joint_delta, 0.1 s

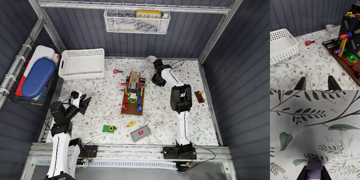R joints 13 136 113 -57 4 41, 488 -197 20, 18 -3 -98, -47 -88 -6, 19. L joints 17 39 23 -5 44 17, 273 261 202, 84 -49 -24, -50 -86 0, 34. Camera -100 -15 981, 48 -1 -88, 2 -100 2

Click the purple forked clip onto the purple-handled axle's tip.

R507471507466493477481 L500500500500500500501
